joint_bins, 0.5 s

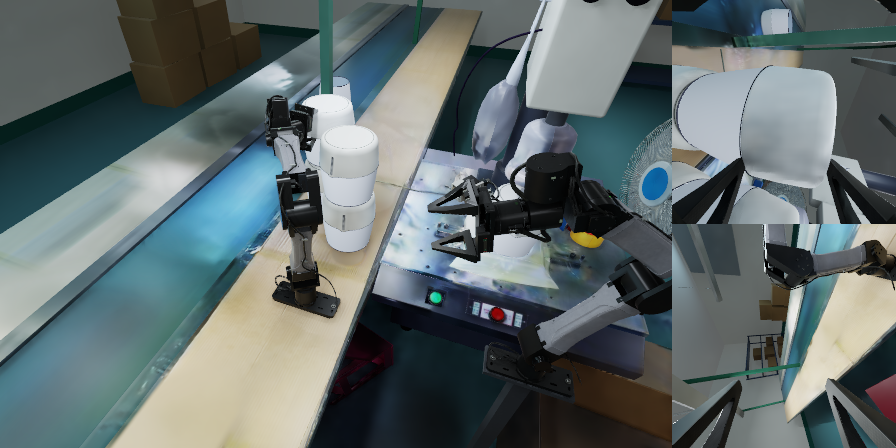R joints 106 62 95 -46 0 87, -91 -13 477, -29 93 -24, 11 -22 -97, 91. L joints 34 75 76 -19 42 -78, 383 442 373, 96 -14 -25, 25 -2 97, 87. Camera -615 -27 910, 70 28 -65, 36 -93 0

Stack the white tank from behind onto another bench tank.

128 128 128 128 128 128 255 128 126 115 141 129 126 231
